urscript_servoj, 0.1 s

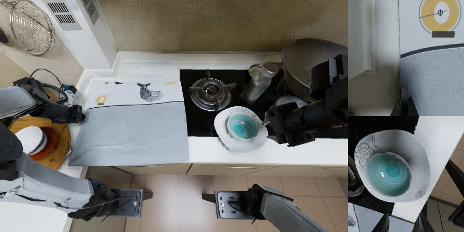R joints -16 67 61 -75 -6 60, 203 -270 163, 19 6 -98, -95 -25 -20, 36. L joints 38 104 62 -34 13 33, 313 422 28, 33 -3 -94, 3 -100 5, 9. Camera 39 10 554, 48 2 -88, 1 -100 -1
servoj([-0.2816, 1.1628, 1.0680, -1.3026, -0.1103, 1.0391]) # right
rq_move(155) # right
servoj([0.6571, 1.8155, 1.0823, -0.5857, 0.2244, 0.5828]) # left
rq_move(231) # left

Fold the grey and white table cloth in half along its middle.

servoj([0.6572, 1.7748, 1.1160, -0.5931, 0.2335, 0.5892]) # left
rq_move(255) # left
